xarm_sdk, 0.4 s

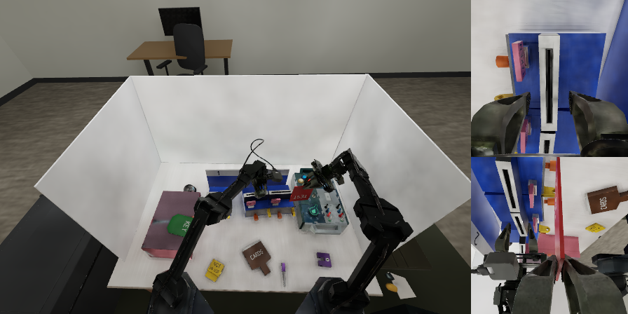R 400 -233 277, -10 63 -77, -99 -16 0, 3. L 461 -35 136, 1 -1 -100, 99 15 1, 47. Camera -123 36 1010, 69 4 -72, 3 -100 -3
right.set_servo_cartesian([400.0, -233.2, 277.2, -180.0, 40.0, -81.0])
right.set_gripper_position(37)
left.set_servo_cartesian([460.6, -34.9, 135.7, 179.6, 0.6, 98.6])
left.set_gripper_position(597)

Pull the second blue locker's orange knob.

right.set_servo_cartesian([400.0, -233.3, 277.1, -179.9, 39.9, -81.0])
right.set_gripper_position(0)
left.set_servo_cartesian([459.1, -33.2, 117.3, 180.2, 0.1, 98.7])
left.set_gripper_position(604)
